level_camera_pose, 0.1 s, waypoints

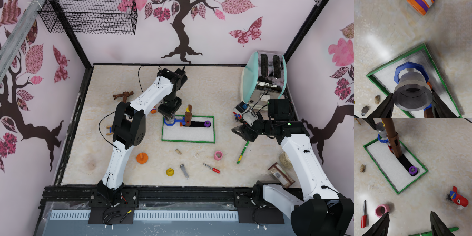R 255 740 378, -51 75 43, 65 0 76, 56. L -29 835 485, -1 100 -8, 54 7 84, 51. Camera 918, 0 87 49, 100 0 0
R564685345449575543565500576056 L493709371499600492554507584051

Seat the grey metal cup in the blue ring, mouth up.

R564685345449575543565500576057 L492710370498600491554509584009
